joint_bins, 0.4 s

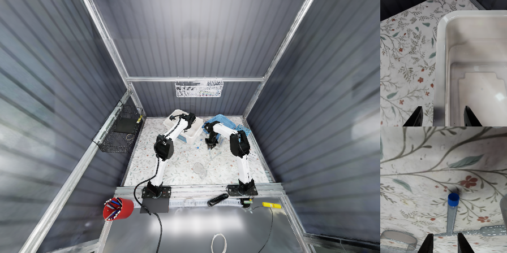R joints 26 128 102 -77 -12 21, 322 -111 51, -30 9 -95, 6 -99 -11, 25. L joints -30 129 124 -82 -46 -85, 448 188 180, 39 60 -70, 84 -54 0, 43. Camera -121 68 902, 63 -1 -77, -2 -100 0

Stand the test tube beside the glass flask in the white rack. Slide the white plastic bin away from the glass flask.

128 130 122 136 128 128 69 128 127 119 135 129 128 117
